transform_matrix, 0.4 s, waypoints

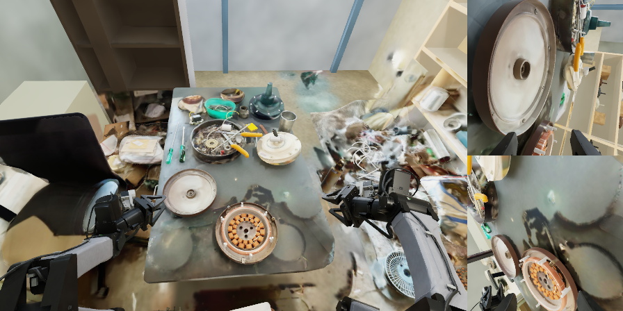R 299 -310 187, 53 46 -72, -55 -46 -70, 51. L 363 241 104, 69 -61 -39, 31 -23 92, 46. Camera -43 16 825, 65 -4 -76, -4 -100 2
right matrix: 0.646 -0.550 0.530 0.299 -0.763 -0.458 0.456 -0.310 -0.008 -0.698 -0.716 0.187; gripper: 0.051
left matrix: 0.649 0.311 0.694 0.363 0.760 -0.233 -0.606 0.241 -0.027 0.921 -0.388 0.104; gripper: 0.046

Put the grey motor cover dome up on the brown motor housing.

right matrix: 0.647 -0.549 0.530 0.299 -0.763 -0.458 0.457 -0.310 -0.008 -0.700 -0.714 0.187
left matrix: 0.639 0.269 0.720 0.369 0.769 -0.203 -0.606 0.239 -0.017 0.941 -0.337 0.030; gripper: 0.045
